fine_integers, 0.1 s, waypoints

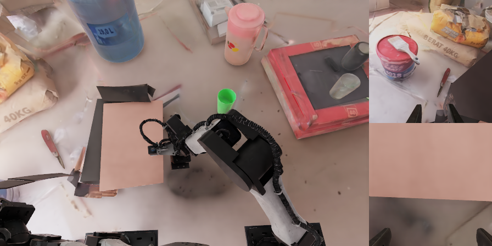R 305 85 85, 11 38 -92, 99 7 15, 93. L 106 472 387, 55 75 -37, 84 -50 22, 28. Camera 59 14 911, 41 3 -91, -4 -100 -5
30532,8535,8549,-19531,-21659,-5354,9339,10571,47213,38679,-19289,-12918,-14777,2804

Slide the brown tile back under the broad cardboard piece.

30113,10882,6641,-18773,-21047,-5688,9400,10571,47213,38679,-19407,-12890,-14672,2794
